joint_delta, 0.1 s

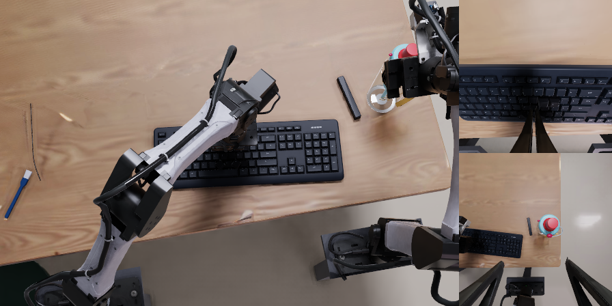R joints -13 77 98 -84 -5 -12, 275 -358 311, 47 -1 -88, 0 -100 1, 92. L joints -52 132 112 -71 -2 -45, 281 -31 54, 3 3 -100, -11 -99 -3, 2. Camera -75 27 1185, 28 -4 -96, -17 -99 0

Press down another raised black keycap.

L488506499526499488499
